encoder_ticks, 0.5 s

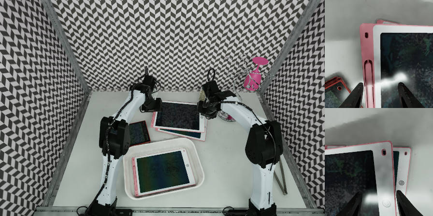R joints 19 122 106 -49 -2 32, 480 -131 105, 37 18 -91, -18 -95 -26, 50. L joints -18 134 125 -60 11 -14, 503 109 101, 26 -30 -92, -14 -95 27, 48. Camera -120 75 882, 63 0 -77, 1 -100 0
2263,3435,3251,1487,2022,2417,50,1848,3571,3470,1366,2175,1893,48

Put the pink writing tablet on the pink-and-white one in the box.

2341,3315,3159,1496,1929,2392,50,1844,3288,3125,1477,2237,1815,47
